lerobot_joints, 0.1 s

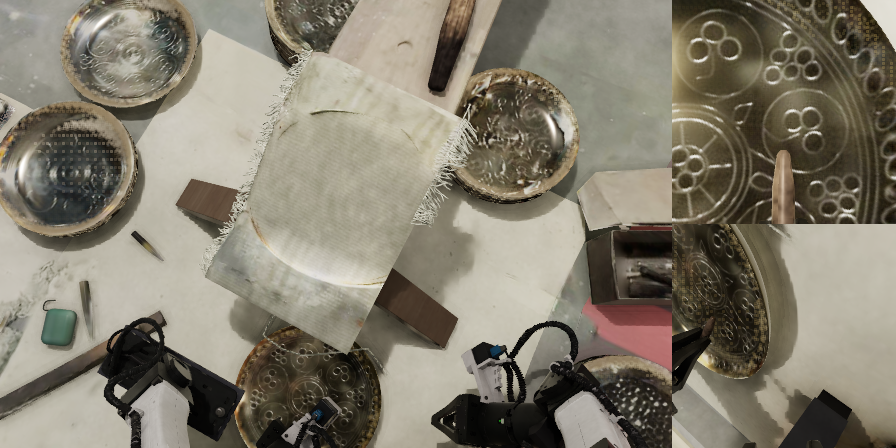R joints -22 108 41 -56 -20 -44, 141 -193 135, -34 51 -79, 17 -79 -59, 22. L joints -107 117 22 15 -33 -92, 24 -30 52, 48 -29 -83, -26 -95 18, 10. Camera 155 2 1039, 20 10 -98, 47 -88 0
{"right_j1.pos": -22.0, "right_j2.pos": 108.0, "right_j3.pos": 41.1, "right_j4.pos": -55.7, "right_j5.pos": -20.4, "right_j6.pos": -44.3, "right_grip.pos": 23, "left_j1.pos": -107.2, "left_j2.pos": 117.5, "left_j3.pos": 22.1, "left_j4.pos": 14.6, "left_j5.pos": -32.8, "left_j6.pos": -91.9, "left_grip.pos": 11}

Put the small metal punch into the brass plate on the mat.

{"right_j1.pos": -22.0, "right_j2.pos": 108.0, "right_j3.pos": 41.1, "right_j4.pos": -55.7, "right_j5.pos": -20.4, "right_j6.pos": -44.3, "right_grip.pos": 24, "left_j1.pos": -107.4, "left_j2.pos": 119.8, "left_j3.pos": 21.9, "left_j4.pos": 17.9, "left_j5.pos": -35.0, "left_j6.pos": -93.2, "left_grip.pos": 0}
